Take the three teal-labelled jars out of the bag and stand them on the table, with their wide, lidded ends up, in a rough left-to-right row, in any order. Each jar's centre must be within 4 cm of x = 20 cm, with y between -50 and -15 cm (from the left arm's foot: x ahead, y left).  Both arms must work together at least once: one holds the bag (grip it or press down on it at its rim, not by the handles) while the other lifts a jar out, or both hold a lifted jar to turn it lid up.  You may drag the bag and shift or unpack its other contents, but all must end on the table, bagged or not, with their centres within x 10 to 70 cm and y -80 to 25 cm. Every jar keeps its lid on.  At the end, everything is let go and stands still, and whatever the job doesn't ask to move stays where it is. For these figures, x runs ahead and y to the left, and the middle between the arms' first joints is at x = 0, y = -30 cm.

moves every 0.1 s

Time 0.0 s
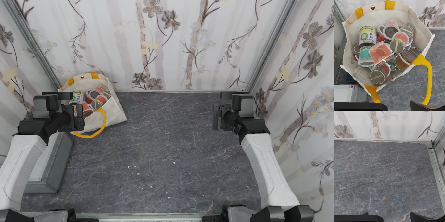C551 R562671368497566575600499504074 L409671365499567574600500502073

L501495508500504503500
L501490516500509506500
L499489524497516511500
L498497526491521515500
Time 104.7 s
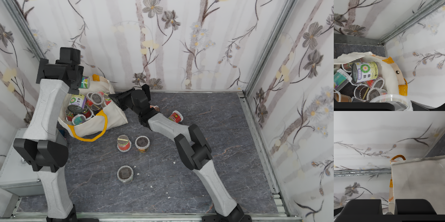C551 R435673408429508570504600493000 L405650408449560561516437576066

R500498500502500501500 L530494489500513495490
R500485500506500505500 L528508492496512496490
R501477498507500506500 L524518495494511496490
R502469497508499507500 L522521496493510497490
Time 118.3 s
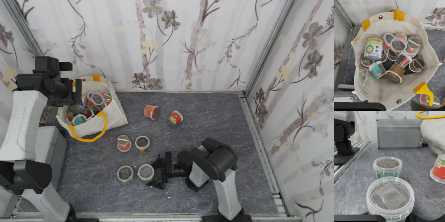C551 R482724330401516498497499600074 L406659380494581558600501510074

L490536530489475505500
R508491500 L489546535490472506500
R517482500 L488550536492471507500
R526465503500503501500 L487551532494472509500
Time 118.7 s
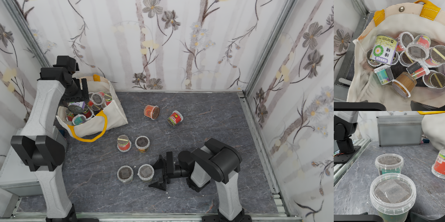C551 R486724329402520497498503600074 L402675393475586544594510534074

R532452509502506502500 L487552529495473511500
R536445519502515502500 L486554522495475511500
R540446524501522501500 L484556519494476511500
R543450528499529498500 L483553511494479510500
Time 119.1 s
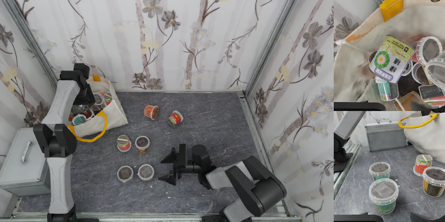C551 R498710333403523513514506599074 L397694401457586529582523553074

R545453532497534496500 L482551508496482508500
R546451535497537494500 L485540501496488505500
R545445541498538493500 L489531498496492503500
R544436545501539491500 L492520495496495502500
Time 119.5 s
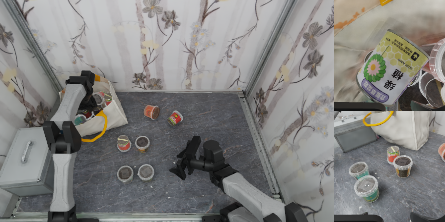C551 R513701339417539540548513587074 L394706403451584521575529560074

R545434545501539490500 L494515494496496501500
R546439540501538489500 L496512494497497501500
R547442537500538488500 L498510495497498501500
R541450530502532490500 L498509495497498501500
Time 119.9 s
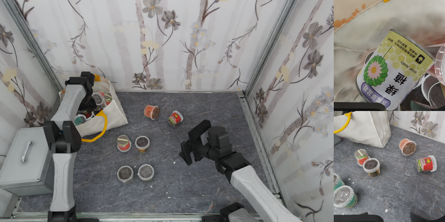C551 R525686348441553561575507566074 L393707403450584520573529561074

R534456526503527492500 L499508494497498501500
R524473518502519496500 L499509495497499500500
R515483512502512499500 L500508495497499500500
R509487507502508501500 L500504497
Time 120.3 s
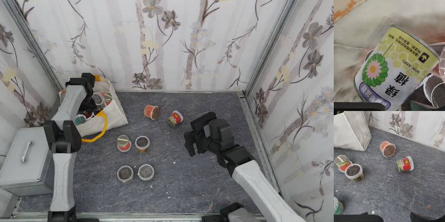C551 R531680352455556570584501554074 L393709402449584518572531562074

R506486505502505502500 L500502498
R505486504502504502500
R504486504502504502500
R502487503502503502500
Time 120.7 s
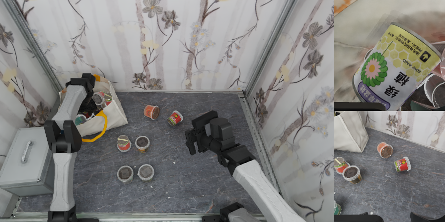C551 R532679353457555571586501551074 L393710402449584517572531562074

R502491502
R501496500
R500498500
hold
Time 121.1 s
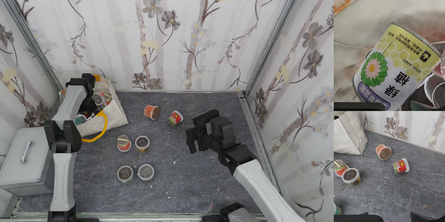C551 R532677353458555572587502550074 L393710402449584517572531562074

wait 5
L499505498503500501500
L498510496505500502500
L498508493505500502500
L498495497508501501500
